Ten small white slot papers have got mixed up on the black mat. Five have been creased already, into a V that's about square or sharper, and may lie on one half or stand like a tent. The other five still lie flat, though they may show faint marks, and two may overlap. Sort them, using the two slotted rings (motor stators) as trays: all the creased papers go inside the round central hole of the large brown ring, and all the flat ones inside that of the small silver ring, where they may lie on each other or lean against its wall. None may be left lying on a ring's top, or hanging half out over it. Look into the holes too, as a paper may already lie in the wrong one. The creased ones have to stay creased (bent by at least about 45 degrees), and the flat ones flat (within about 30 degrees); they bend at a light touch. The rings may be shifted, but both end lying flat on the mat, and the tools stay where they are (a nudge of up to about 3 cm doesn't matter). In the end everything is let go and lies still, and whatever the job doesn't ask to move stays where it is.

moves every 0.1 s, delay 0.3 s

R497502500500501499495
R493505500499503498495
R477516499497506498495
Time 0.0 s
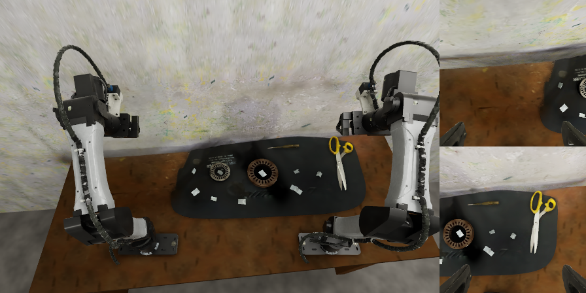C557 R601657372498588547600502501093 L425657370499588547600501502093

R461524498495510499495
R446533498493515499495
R442537499493521500495
R440541501493525500495
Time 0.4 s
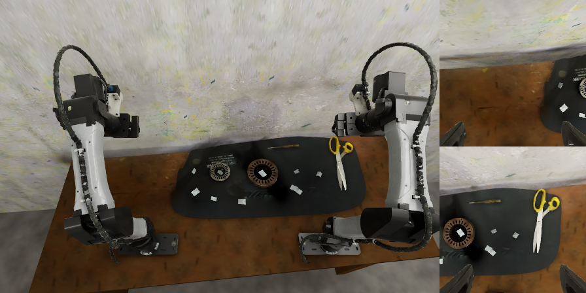C557 R596661372498590544600501502087 L425657370499588547600501502093

R441546504492528500495
R440547505492529500495
R438547505492529501495
R437546503493528501495
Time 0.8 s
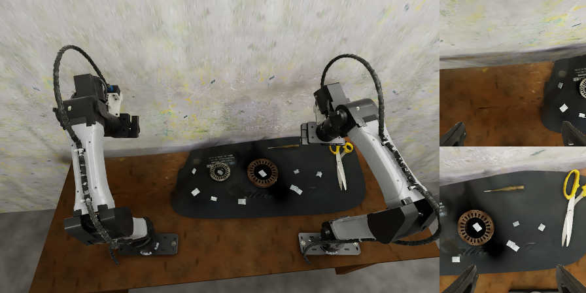C557 R573674370501594534600501496080 L425657370499588547600501502093

R435544503493528502495
R432540505495527503495
R430539505495526505495
R428541502493524506495
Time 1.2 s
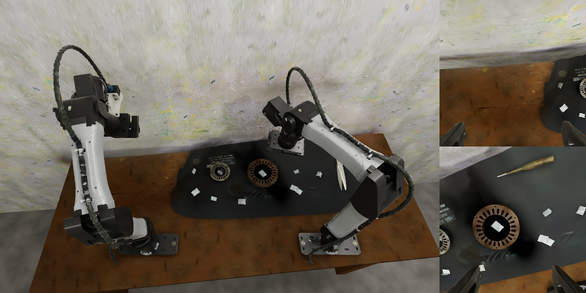C557 R550691371507598520597498477073 L425657370499588547600501502093

R427543499491523506495
R427544497491522506495
R428545495490522506495
R440539494491520505495
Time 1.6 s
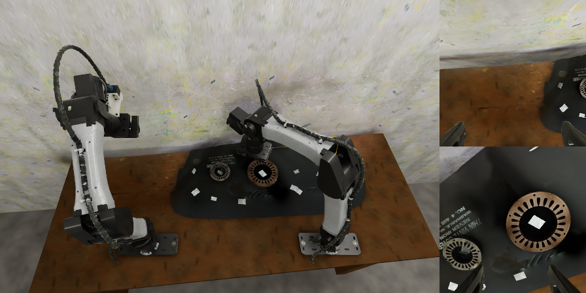C557 R527705373507599512591499458066 L425657370499588547600501502093

R450533494491517504495
R472520493493513501495
R488510493495509499495
R501504491495506497495
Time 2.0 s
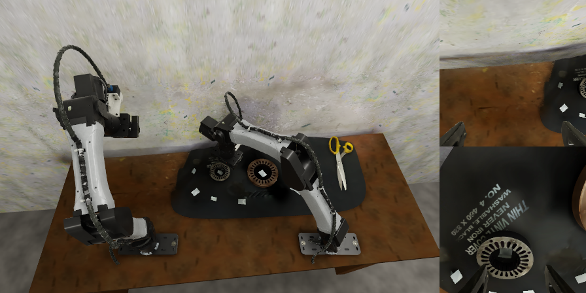C557 R503720374500600504582502443058 L425657370499588547600501502093

R505503492496504496495
R506503493496502496495
R506504493496502496495
R507505493496501495495
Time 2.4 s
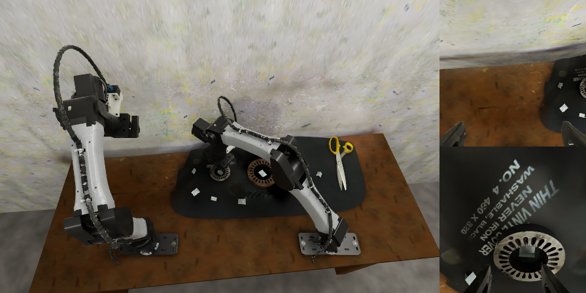C557 R496723375497600502577504437051 L425657370499588547600501502093

R507505493497501495495
R506505494497501496495
R505504495498500497495
R503502497499500498495
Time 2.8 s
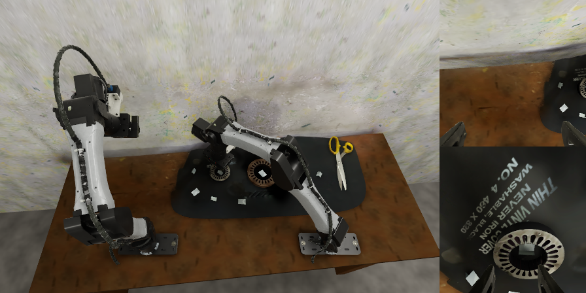C557 R496723374497600501577503436044 L425657370499588547600501502093

R501501498500500499495
R500501499500500500495
R500501500500500500495
R500500501500500500495
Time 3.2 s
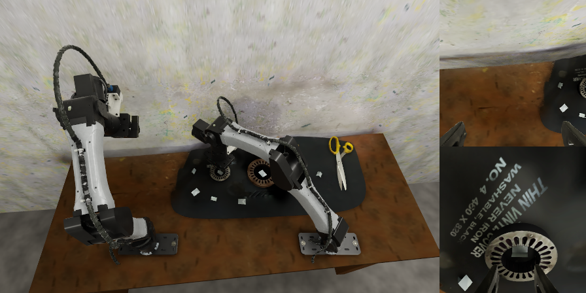C557 R498724373500600499576499435037 L425657370499588547600501502093

hold
hold
hold
hold
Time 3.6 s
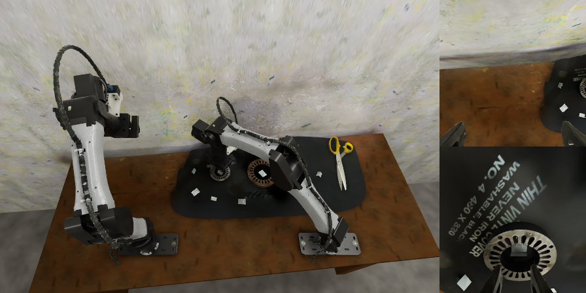C557 R498724373500600499576499435030 L425657370499588547600501502093

hold
R501501499500501500500
R501503498500502500500
R501505496500503500500
R502507495500504500500
R500506496501503501500
R498503498
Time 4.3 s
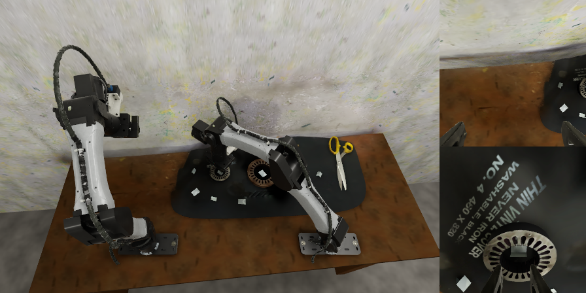C557 R498724373501600498576498435030 L425657370499588547600501502093

R496500500502501503500
R496502500502500503500
R496503500502500502500
R496505500
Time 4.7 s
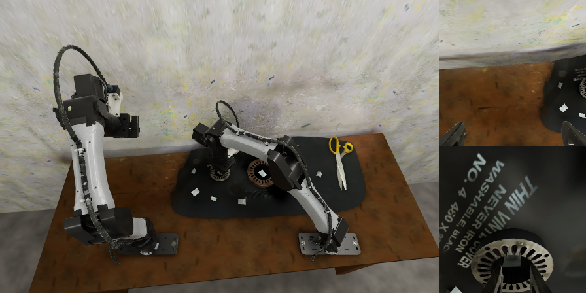C557 R499727371502600497574496433030 L425657370499588547600501502093

R496507500
R496508500
R496510500
R496512500
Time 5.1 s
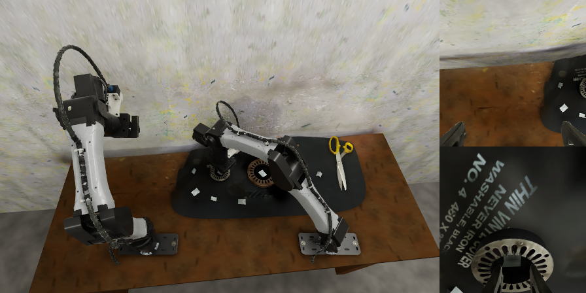C557 R499727371502600497574497433030 L425657370499588547600501502093

R496511500
R496511500
R496511500
R496511500
